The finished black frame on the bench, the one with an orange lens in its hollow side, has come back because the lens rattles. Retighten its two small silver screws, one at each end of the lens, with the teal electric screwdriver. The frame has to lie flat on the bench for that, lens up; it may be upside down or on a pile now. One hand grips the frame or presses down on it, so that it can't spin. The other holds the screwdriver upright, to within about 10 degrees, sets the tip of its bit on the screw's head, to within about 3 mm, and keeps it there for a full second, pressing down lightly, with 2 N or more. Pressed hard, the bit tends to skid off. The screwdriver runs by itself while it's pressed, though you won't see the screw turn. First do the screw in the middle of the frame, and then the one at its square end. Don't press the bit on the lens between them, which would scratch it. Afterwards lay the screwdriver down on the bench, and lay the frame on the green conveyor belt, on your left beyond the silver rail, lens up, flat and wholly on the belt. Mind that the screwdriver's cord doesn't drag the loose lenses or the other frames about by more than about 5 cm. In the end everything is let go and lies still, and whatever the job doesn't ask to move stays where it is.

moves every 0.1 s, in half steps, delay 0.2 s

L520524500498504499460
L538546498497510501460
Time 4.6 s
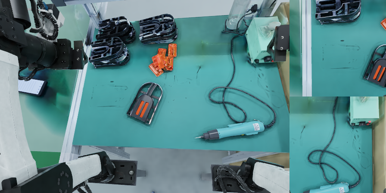C566 R565600313501587548600502495094 L428603320501590543600502495094

L554562498497514501465
L555552499504512502485
L553544504511510501493
L552542506511508501500
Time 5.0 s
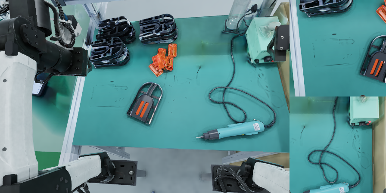C566 R565600313501587548600502495094 L435613319505593536599500487044

L551546508509508500500
L552546511509508500500
L552548511509508500500
L552546511509510500500
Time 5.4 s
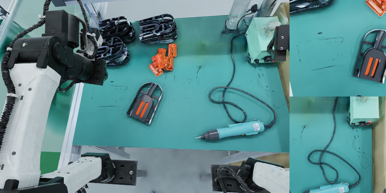C566 R565600313501587548600502495094 L444624318507594534598500478040

L554546512510510498500
L554546512510508498500
L557550511508508497500
L556552512508508497500
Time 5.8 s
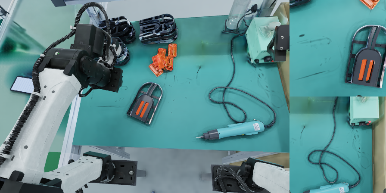C566 R565600313501587548600502495094 L453635317509594532595501470040

L555554514505508498500
L555562514503508499500
L555566514503508499500
L551562514503508497500
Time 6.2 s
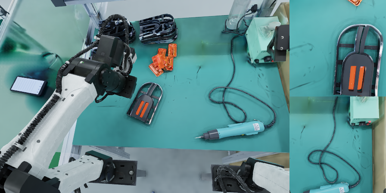C566 R565600313501587548600502495094 L462645316512594531593500463040

L537542515505504498500
L528534515506502496500
L522532514506500496500
L518536508
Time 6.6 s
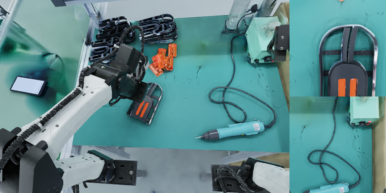C566 R565600313501587548600502495094 L469655317514595529590500457040

L515534507503500499500
L515526507
L512520508
L511520505503500499500
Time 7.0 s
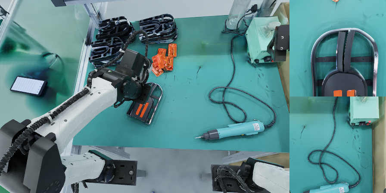C566 R565600313501587548600502495094 L471660317515595529590500456040

L509520504
L508522502
L508518502
L506514501
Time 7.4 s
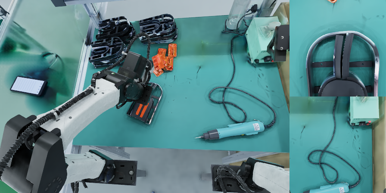C566 R565600313501587548600502495094 L472663318515594530589500455040

L505508503
L504506502
L503506499
L503506499
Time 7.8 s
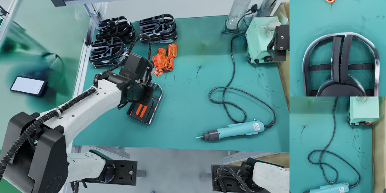C566 R565600313501587548600502495094 L473664318516594530589500455040

L501506498
L501504498
hold
hold
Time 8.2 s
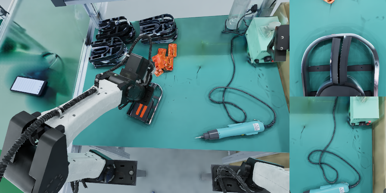C566 R565600313501587548600502495094 L473665318515594531590500455040

hold
hold
L514502522
L528500539
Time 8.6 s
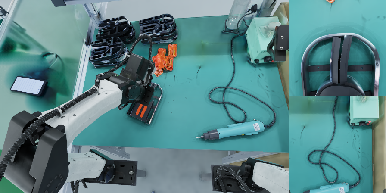C566 R565600313501587548600502495094 L473665318515594531590500456040

L536496552
L534492551507500494500
L524498539509500495500
L514502526506500496500
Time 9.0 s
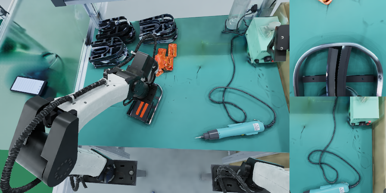C566 R565600313501587548600502495094 L476668321513595527590500456040

L511506520506500496500
L510506518506500496500
L509508515
L505514509
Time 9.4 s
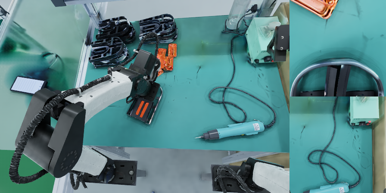C566 R565600313501587548600502495094 L477670324514595529590500456040

L502516505
L502516505
L502514505
L502508505
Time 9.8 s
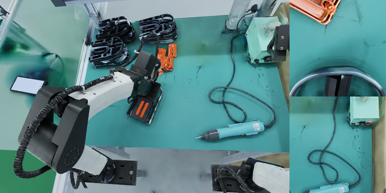C566 R565600313501587548600502495094 L478672325515594530590500456040

L501502503
L501500503501500498490
L499500502500500500490
L500500500500500500495
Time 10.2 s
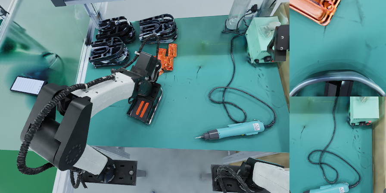C566 R565600313501587548600502495094 L478674325515594531590500456038

hold
hold
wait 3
L500500500500500500469
L500500500500500500469
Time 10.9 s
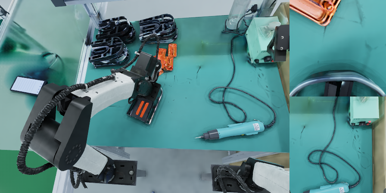C566 R565600313501587548600502495094 L478674325515594531590500456031

L500500500500500500478
L500500500500500500478
L500500500500500500478
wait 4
R488502497508504510460 L500488500
R478504496516508523460 L500476500
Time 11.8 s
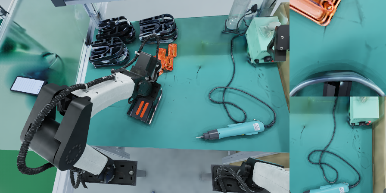C566 R565600313501587548600502495094 L478674325515594531590500456023

R465502495523510532468 L500460500
R459490499531512538488 L501442503
R458484505532510537494 L505414504500500496490
R461484508528508535500 L509388509502500490490
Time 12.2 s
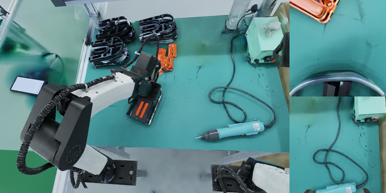C566 R563603311496586551599510491047 L478674325514595529590500456023

R464482512526506534500 L510374507502498486490
R473484512521504527500 L505400498500500487490
R468486507522504530500 L508406493491498476490
R463486505525504536500 L511406490485498465490
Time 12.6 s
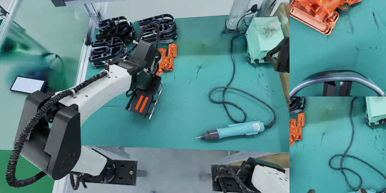C566 R559603310487579560596525488044 L480661327517594531590499456023

R467486505521504532500 L513416495489498466490
R464480506524502535500 L522420495491498458490
R459480508525500538500 L528428491488498450490
R453486502526500545500 L531426494486498445490
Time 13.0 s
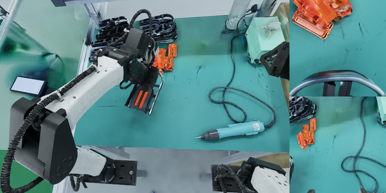C566 R555604309479573565592538487044 L480653328526593527590487458023

R449482501526498549500 L537418501488498440490
R448476503526496549500 L543412502490498436490
R448476503525492551500 L546412501489498433490
R446476502522490552500 L546410506491498432490
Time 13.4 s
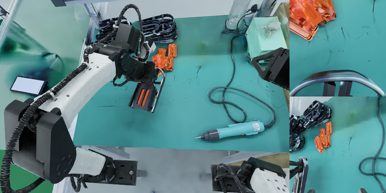C566 R549606308468563571582556488044 L483648327544587520586464464023

R445476499521488551500 L546406510492500430490
R444474497521484551500 L545406512494500431490
R443472494519482550500 L544410509491500432490
R442474493517478550500 L543414507491500432490
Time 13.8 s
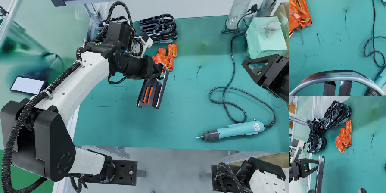C566 R543607307454549574567574493044 L487642328565574516575440472023

R442472491515476549500 L540420505490500431490
R441472490513472548500 L536422503489500433490
R438472487512468545500 L535416505490500431490
R437472484509466544500 L532410506492500430490
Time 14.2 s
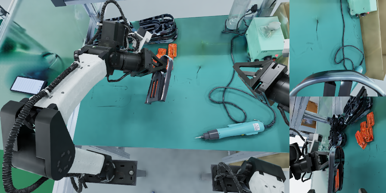C566 R537608306440534573548588498044 L493635330582555515557420480023

R438472481508464541500 L530406507494500431490
R441472480507464536500 L525402507499502436490
R447474480506466531500 L523398508503504442490
R456472480506470525500 L520404505505506450490
